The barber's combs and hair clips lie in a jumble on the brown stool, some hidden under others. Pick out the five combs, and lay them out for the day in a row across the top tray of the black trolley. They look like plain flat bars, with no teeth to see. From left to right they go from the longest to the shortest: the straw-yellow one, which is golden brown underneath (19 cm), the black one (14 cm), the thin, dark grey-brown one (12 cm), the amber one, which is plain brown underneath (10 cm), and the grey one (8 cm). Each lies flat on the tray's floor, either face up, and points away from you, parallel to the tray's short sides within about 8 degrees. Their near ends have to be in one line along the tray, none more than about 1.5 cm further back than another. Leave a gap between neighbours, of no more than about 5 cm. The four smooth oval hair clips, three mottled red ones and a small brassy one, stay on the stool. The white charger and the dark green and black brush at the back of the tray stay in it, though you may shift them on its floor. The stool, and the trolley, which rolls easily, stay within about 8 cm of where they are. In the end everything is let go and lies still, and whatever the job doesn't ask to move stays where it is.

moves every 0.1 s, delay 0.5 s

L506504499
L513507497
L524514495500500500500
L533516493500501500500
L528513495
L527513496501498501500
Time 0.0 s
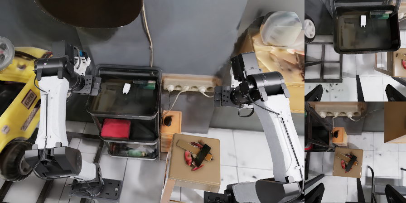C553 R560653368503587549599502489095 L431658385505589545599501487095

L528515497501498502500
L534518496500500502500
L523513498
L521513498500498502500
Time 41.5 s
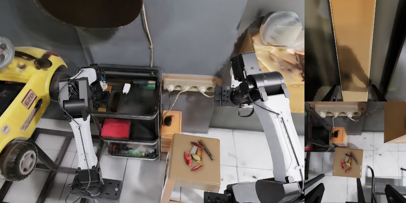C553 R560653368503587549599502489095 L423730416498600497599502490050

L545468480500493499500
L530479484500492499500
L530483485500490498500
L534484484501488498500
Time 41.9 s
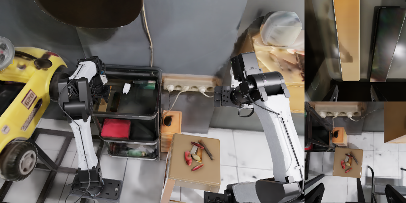C553 R560653368503587549599502489095 L428717416497600498599502490050

L541484483501486498500
L535485485502489498500
L535485486502488497495
L535486485502486497494
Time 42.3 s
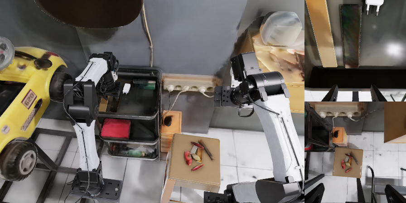C553 R560653368503587549599502489095 L442710412497600497600502491050

L540485486502485497500
L534485488502488497500
L535485488503488497500
L536485488503486497500
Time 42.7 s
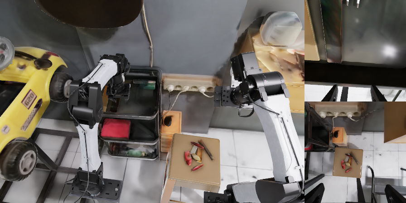C553 R560653368503587549599502489095 L453710408498600496600502499049

L541485487503485497500
L534485489503488497500
L536486490503487496500
L537486492503486496500
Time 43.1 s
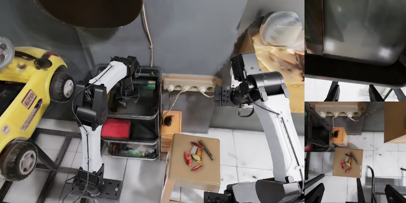C553 R560653368503587549599502489095 L464710404499600495600502509045

L543486491503485496500
L537487494503488496500
L537493492501487497495
L537498492500486498495
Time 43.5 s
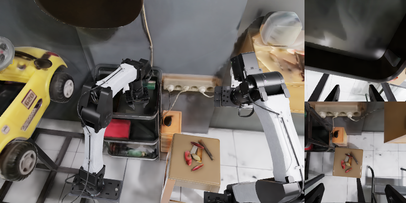C553 R560653368503587549599502489095 L476710399499600494598502518045

L543501490499485498500
L535499491500488498500
L535499490500487497500
L536500491500486497500
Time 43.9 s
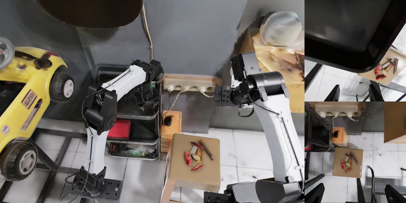C553 R560653368503587549599502489095 L487708396502600497596499528044

L543502491500485497500
L536502492500488497500
L536504490499488497500
L535505491499487498500
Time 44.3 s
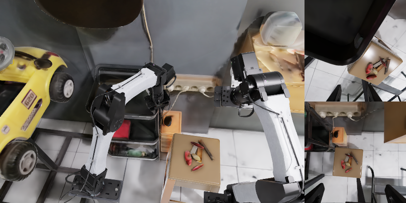C553 R560653368503587549599502489095 L498710393503600497593499537040

L542507491500485497500
L533506491500488498500
L532510489499488498500
L533511491499487498500
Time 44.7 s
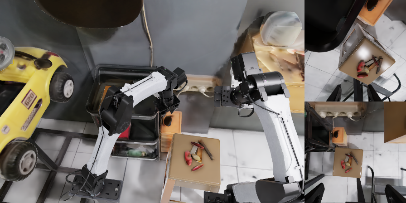C553 R560653368503587549599502489095 L509712390504600497588498547040

L539515492500486497500
L532512492500489497500
L530516490500489498500
L530518492500488497500
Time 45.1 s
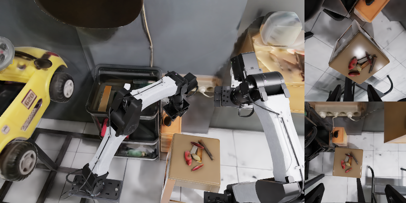C553 R560653368503587549599502489095 L520716387505600497583498555040

L534523494500486497500
L528519494500489497500
L525522494500490498500
L524524495500490497500
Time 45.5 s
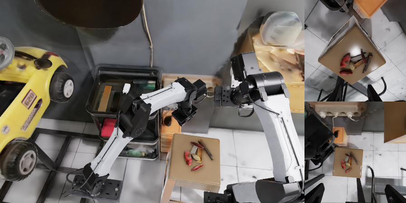C553 R560653368503587549599502489095 L529722384506600497577497563040

L526528496501490497500
L522524496500492498500
L519522496500494498500
L517516498501495498500
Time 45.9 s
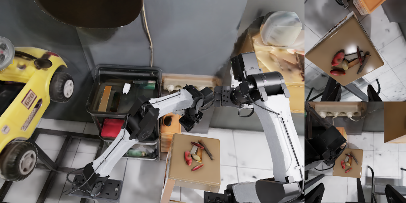C553 R560653368503587549599502489095 L537731382507600497571497571040

L516513499501496497500
L515512499501497498500
L513511498
L511507498
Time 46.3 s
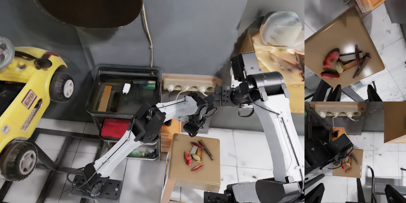C553 R560653368503587549599502489095 L543741380508600497565498576040

L509505498
L508504498
L508504498
L508506497
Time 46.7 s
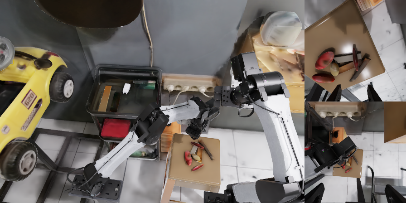C553 R560653368503587549599502489095 L546746380509600497563497578040

L508506497
L507503498
L506500498
L505498499
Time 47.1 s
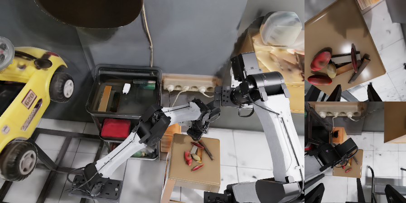C553 R560653368503587549599502489095 L547749379509600497562496578040

L505497499
L505498499
L505498499
L503498498
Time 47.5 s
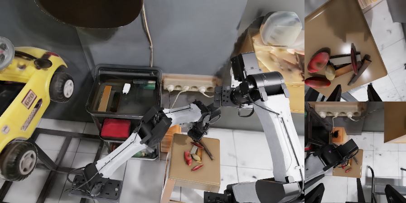C553 R560653368503587549599502489095 L548751379509600497562496578040

L500500498
L498501498
L498501500
L498501500
L498500500
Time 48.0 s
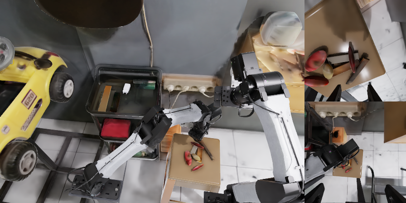C553 R560653368503587549599502489095 L550751379510599498562495578040

L498500500
hold
hold
hold
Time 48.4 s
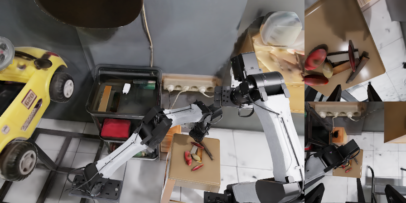C553 R560653368503587549599502489095 L550751379510599498562495578040

L498505501
L496511502
L494524503499500501500
L492535504498499501500
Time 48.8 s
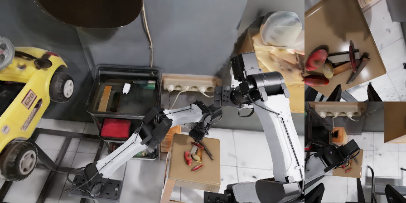C553 R560653368503587549599502489095 L550751379510600498562496578040

L495539504
L497541503
L499533504
L501526505
L502517505
L503512506
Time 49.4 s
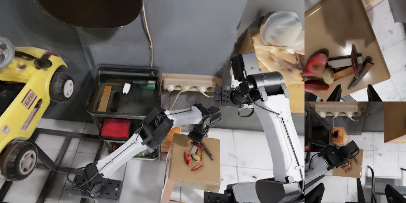C553 R560653368503587549599502489095 L549757378508600497562497578040

L502507506
L502505505
L502503505
L502502505
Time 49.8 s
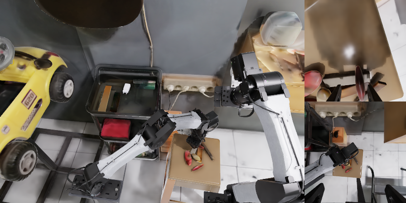C553 R560653368503587549599502489095 L547767377506600496562499579040

L502502505
L502502505
L501502504
L501501502
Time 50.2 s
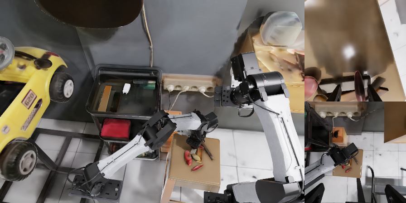C553 R560653368503587549599502489095 L548769378506600496562499579040

L501501499499501500460
L500501498499501500460
L500500498499501500482
L499500497499501501482
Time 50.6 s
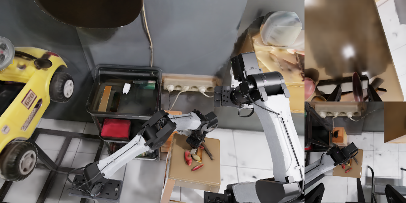C553 R560653368503587549599502489095 L548769379507600497561498579040

L499501497499500501482
L498498498
L498496498
L498491498
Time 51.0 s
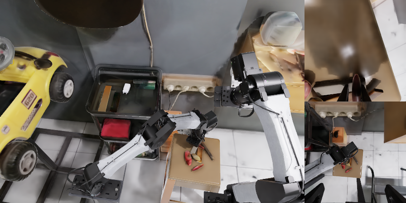C553 R560653368503587549599502489095 L548769380509600497561497579019

L498486498
L499477498
L499469499
L500465500
L503462501
L507463503502500497490
L509465505503500496490
